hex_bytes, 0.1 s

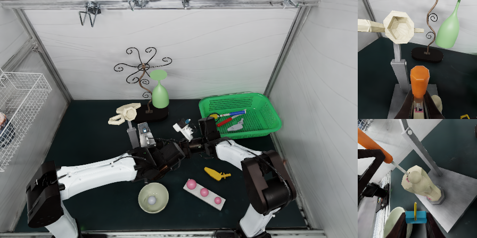R -32 723 451, -93 36 4, 27 61 75, 27. L -125 655 453, -30 35 89, 94 -2 33, 15. Camera 878, 0 76 65, 100 0 0

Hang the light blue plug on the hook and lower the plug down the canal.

800800800800800800FFF8057F981A8097FD804FFF
